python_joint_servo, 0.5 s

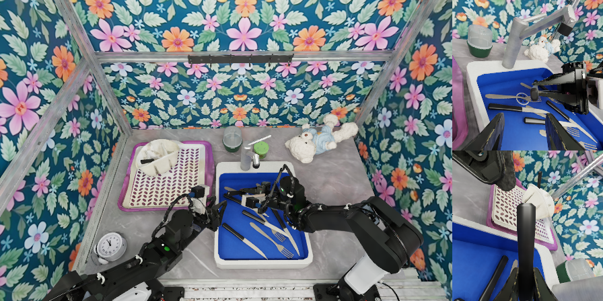R joints 35 95 36 44 -29 -53, 308 9 132, 40 88 -26, 72 -13 68, 16. L joints -40 58 13 33 -1 -21, 257 92 165, 76 -62 -20, -53 -77 35, 45. Camera -109 70 892, 63 0 -78, -1 -100 -1
right.servo_j([0.609, 1.666, 0.620, 0.768, -0.512, -0.926])
right.gripper.move(0.016)
left.servo_j([-0.700, 1.011, 0.235, 0.577, -0.025, -0.369])
left.gripper.move(0.045)

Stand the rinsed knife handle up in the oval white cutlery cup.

right.servo_j([0.604, 1.647, 0.638, 0.804, -0.529, -0.931])
right.gripper.move(0.000)
left.servo_j([-0.735, 1.265, 0.303, 0.894, -0.049, -0.387])
left.gripper.move(0.046)
